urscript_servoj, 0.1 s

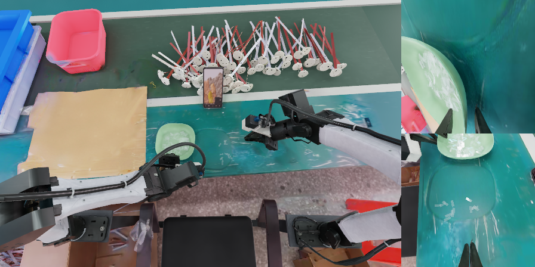R joints 23 99 58 -25 -39 -54, 293 -158 86, 3 71 -71, 100 -7 -2, 0. L joints -67 107 56 -22 -35 32, 232 107 26, 63 1 -77, -77 6 -63, 23. Camera 48 0 730, 37 1 -93, 2 -100 0
servoj([0.4048, 1.7281, 1.0047, -0.4434, -0.6821, -0.9353]) # right
rq_move(255) # right
servoj([-1.1728, 1.8712, 0.9779, -0.3860, -0.6168, 0.5499]) # left
rq_move(190) # left

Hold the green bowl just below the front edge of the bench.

servoj([0.4106, 1.7319, 1.0243, -0.4327, -0.7113, -0.9348]) # right
servoj([-1.1672, 1.8744, 0.9848, -0.3775, -0.5906, 0.5696]) # left
rq_move(235) # left
